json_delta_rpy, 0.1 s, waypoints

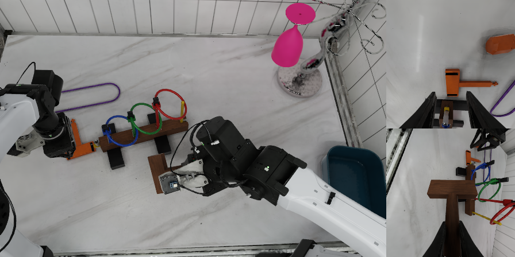R 212 -26 184, 25 53 -81, 87 24 42, 20. L 314 292 61, -3 -1 -100, 94 34 -3, 48. Camera 0 11 849, 42 -7 -90, -3 -100 6

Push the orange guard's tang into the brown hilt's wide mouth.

{"right": {"position": {"x": 0.2, "y": 0.0, "z": -0.6}, "rotation": {"roll": -0.1, "pitch": -0.6, "yaw": 0.3}, "grip": 0.10}, "left": {"position": {"x": 4.2, "y": -0.1, "z": -16.2}, "rotation": {"roll": 0.2, "pitch": -0.6, "yaw": -0.3}, "grip": 0.52}}
